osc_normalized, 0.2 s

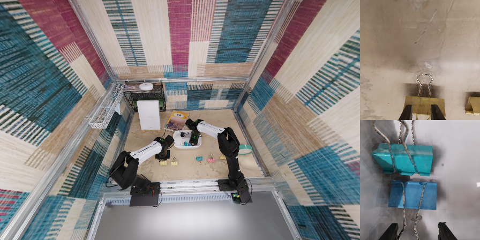R 318 -58 48, -8 8 -99, 96 -27 -10, 40. L 194 190 55, 3 11 -99, -2 -99 -11, 19. Camera -111 51 901, 63 -1 -78, -4 -100 -2

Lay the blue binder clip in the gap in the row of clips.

[-0.002, 0.002, 0.001, 0.004, 0.005, 0.006, 0.85, -0.012, 0.007, -0.030, 0.000, 0.000, 0.000, 0.84]
